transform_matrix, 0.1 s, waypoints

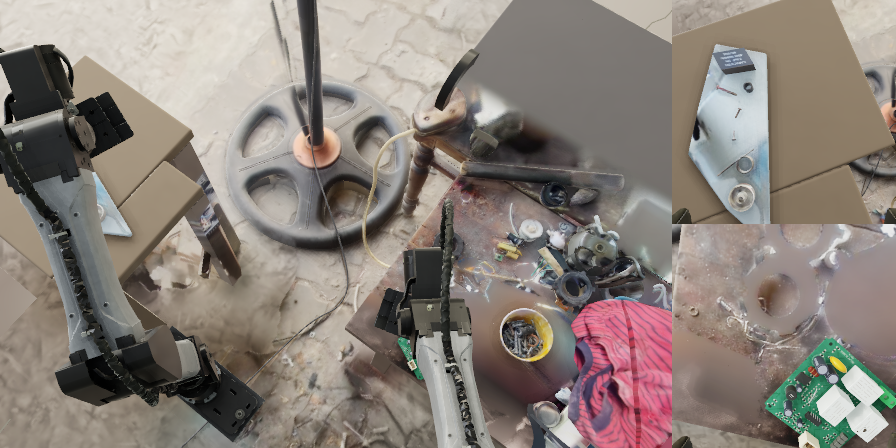R 290 -10 85, 18 6 -98, 27 -96 -1, 93. L 164 509 336, 20 52 -83, 94 -35 0, 93. Camera 60 -12 1067, 28 21 -94, 60 -80 0
right matrix: 0.944 0.274 0.182 0.290 0.268 -0.962 0.057 -0.010 0.191 -0.005 -0.982 0.085; gripper: 0.093
left matrix: 0.285 0.938 0.196 0.164 0.778 -0.345 0.525 0.509 0.560 0.003 -0.828 0.336; gripper: 0.093

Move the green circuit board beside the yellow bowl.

right matrix: 0.973 -0.024 0.227 0.291 -0.023 -1.000 -0.010 -0.030 0.228 0.004 -0.974 0.096
left matrix: 0.285 0.938 0.199 0.163 0.776 -0.347 0.526 0.508 0.562 0.004 -0.827 0.336
